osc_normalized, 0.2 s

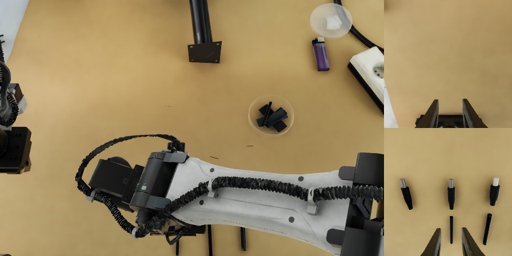R 119 35 38, 4 -2 -100, -1 -100 2, 26. L 198 308 94, -1 0 -100, 0 -100 0, 30. Camera 2 -3 711, 40 2 -92, 1 -100 -1

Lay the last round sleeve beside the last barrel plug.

[0.125, -0.093, 0.108, -0.003, 0.006, -0.046, 0.42, 0.000, 0.000, 0.000, 0.000, 0.000, 0.000, 0.34]
